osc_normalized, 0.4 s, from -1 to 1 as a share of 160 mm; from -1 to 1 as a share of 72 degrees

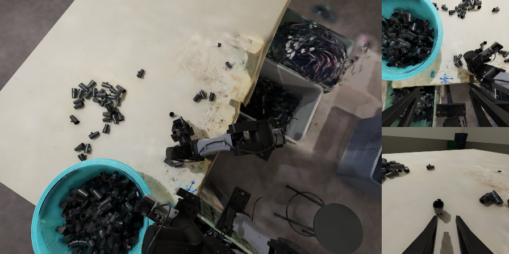R 427 -43 46, 72 -61 -32, -63 -77 6, 35. L 271 228 316, 45 -2 -89, -2 -100 1, 92. Camera 288 80 848, 9 -15 -98, -87 -50 0

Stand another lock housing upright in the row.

[-0.129, -0.062, -0.003, 0.204, 0.202, -0.156, 0.27, 0.000, 0.000, 0.000, 0.000, 0.000, 0.000, -1.00]
